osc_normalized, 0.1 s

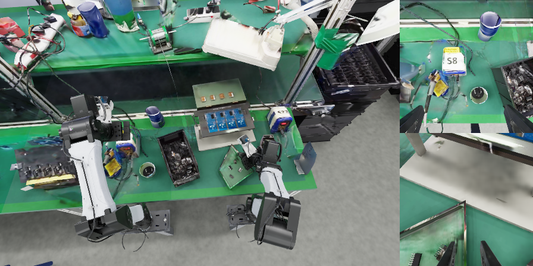R 265 -222 58, 64 36 -68, 50 -86 1, 31. L 281 278 307, 46 1 -89, 0 -100 -1, 95. Camera -108 -20 980, 47 -1 -88, -7 -100 -2

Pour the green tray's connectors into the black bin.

[0.001, 0.002, -0.001, 0.000, 0.000, 0.000, 0.36, 0.000, 0.000, 0.000, 0.000, 0.000, 0.000, -1.00]
